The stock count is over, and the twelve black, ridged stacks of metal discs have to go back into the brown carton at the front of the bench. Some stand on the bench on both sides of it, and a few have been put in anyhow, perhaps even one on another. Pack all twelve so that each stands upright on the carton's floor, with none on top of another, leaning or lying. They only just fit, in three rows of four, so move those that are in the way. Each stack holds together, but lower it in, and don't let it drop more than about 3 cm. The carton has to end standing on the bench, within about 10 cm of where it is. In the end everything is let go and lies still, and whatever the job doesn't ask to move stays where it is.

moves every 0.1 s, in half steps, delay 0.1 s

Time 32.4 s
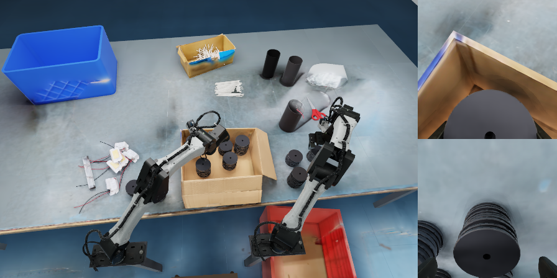C557 R627731385500600505600500492094 L478729393459570558584504554067

R498548496 L500518498
R500534496498500500495 L500516498
R502516500500500500495 L500512500
R504508502502500498492 L502512500
R502508500500500500495 L500512500
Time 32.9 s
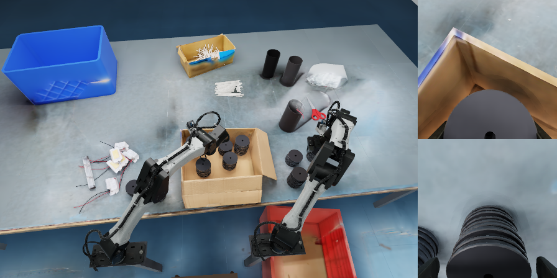C557 R626737384499600503600501492088 L478730393459570558584504554067

R502508500 L500510500
R502508500 L500506500
R502508500
R502508500 L504496500
R502508498500500500495 L502496500
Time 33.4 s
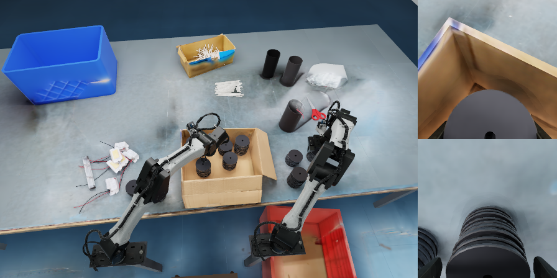C557 R627737384500600504600501492085 L478732393459570558584504554067

R500508498500500500495 L500496498
R500508496 L500496500
R500504496 L500496498
L500496500
L500496500
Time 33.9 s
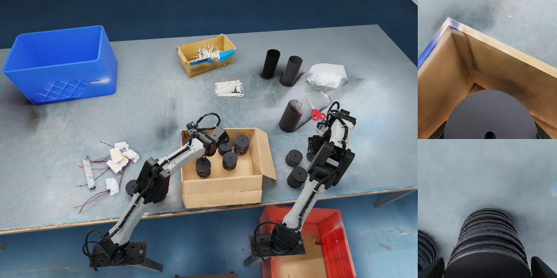C557 R627738384500600504600501492080 L478732393459570558584504554067

R500500498500500500495 L502504500
R500498498500500500495 L504512502
R500498500500500500460 L502516500
R500496500500500500460 L500520500
R498468500502500498460 L498518498
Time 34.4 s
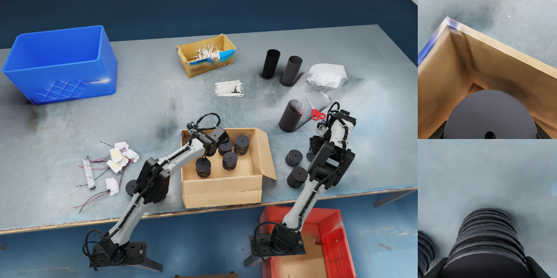C557 R627738384500600503600501492068 L478733393459570558584504554067

R498438502504500498460 L500510500
R492410497506500497460 L504502502502500498514
R486384495509500495490 L504500502502500498509
R483382490509500495490 L502500502500500498508
R464382476504498498490 L498494496496502502500
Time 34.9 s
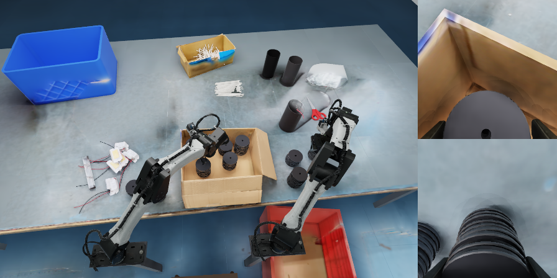C557 R627732384500600504600500492068 L478733393460570559584502554077

R447388469502498500490 L497492488490502503500
R439402462498498502490 L500486484486504503500
R419406460498496502490 L502446482486508499500
R398412458496496504490 L502418478484512498500
R390424457 L495416465478518498500
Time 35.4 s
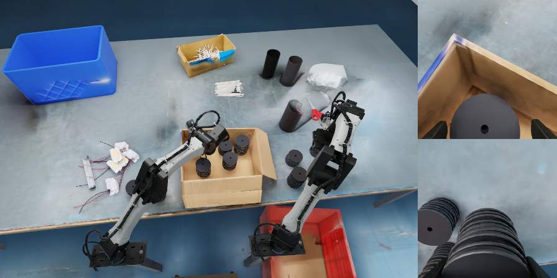C557 R620717379501600506600499494068 L479727393461570560584501554076

R391430461498500502490 L488424455472524499500
R411442467 L483454448466526503500
R415450468500502500490 L473480447468530501500
R415454468 L465502448468532497500
R415460468 L462510454473530493500
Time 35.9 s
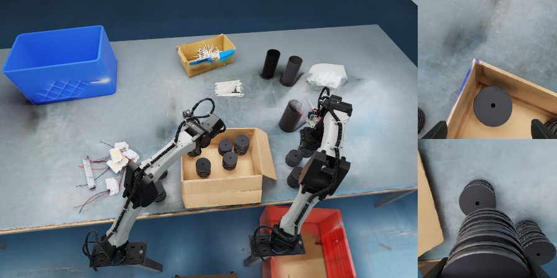C557 R602707374500600505600500498068 L476708386471576558590502543076

R413458469502502498490 L463506468481530486500
R411458467 L461514468486530483500
R417462466 L461526466485530487500
R419464468500504500490 L463530466485528487518
R421468466 L465534467485528489518
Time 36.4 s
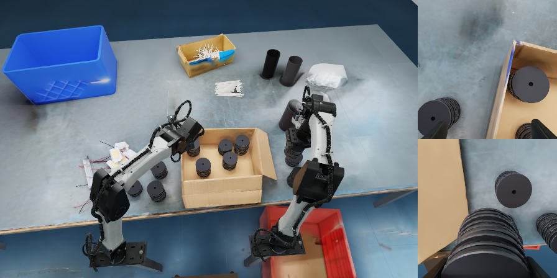C557 R586702370499600506600501501068 L462706376481582554595502530080

R419470462 L458540460481528490511
R441474466496506500490 L476534474485524492500
R443476466496506498490 L476534474485524492500
R439478466498506498490 L473540467483526492500
R429478463498504498490 L454548453478526494500
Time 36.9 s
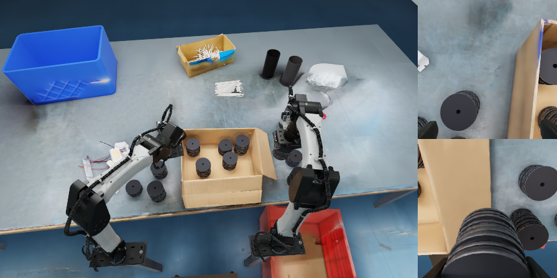C557 R573700367499600506600501501068 L451709369489585551598501520094

R441476466 L467538467483522492500
R443478468 L473534469485524492500
R441484468498506498490 L471540465483526492500
R431486465496506498490 L458550454478526494500
R443486468 L471540465483522492500
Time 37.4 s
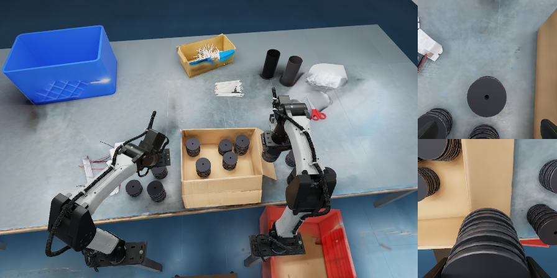C557 R558699364498600505600502504068 L438714359493590544599502511094

R446490477500506498490 L475538465483524492500
R443494483504506498490 L472542461483526492500
R433498488508504499490 L458550452481526492500
R444494493510502499490 L473542463483522492500
R452506495510502499490 L475540467485522492500
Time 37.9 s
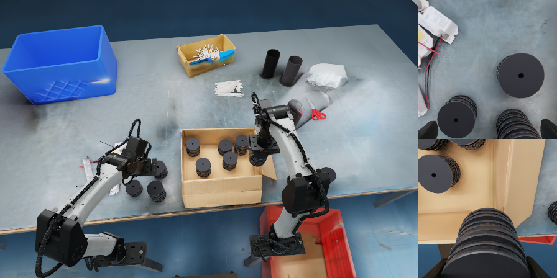C557 R546700360498600502600502506068 L427718352495592539600503504094

R456516496508502499490 L473544465483522492500
R452526493506502499490 L462552456483520492500
R454520496506500501490 L471544463485520492500
R470520501506502499490 L488544475485520491500
R483522506504504498490 L499546486487518489500
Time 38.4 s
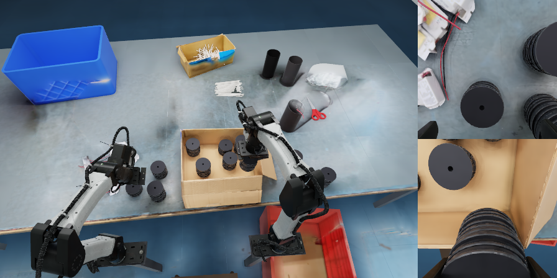C557 R538706357498600501600501509068 L417723345496594533600505499094

R487524507 L503548488487516489500
R487522507500502496490 L505548490487512489500
R487520505 L509542493489512489500
R489520505 L511538495489510489500
R491526505498502496490 L511540495489510489500
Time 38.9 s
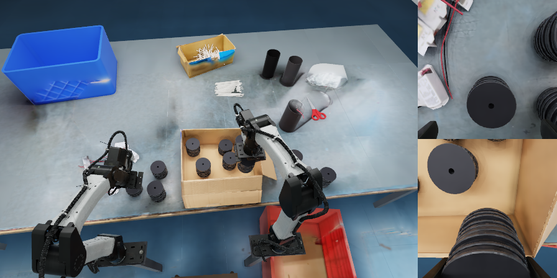C557 R536711358498600502600502509068 L414728342497595530600505494094

R491524505496502496490 L511540495489508489500
R489524505496502496490 L509542493487508489500
R489522505496502496490 L511540493487508489500
R492518503 L513536495489508487500
R492512501 L517534496489506487500
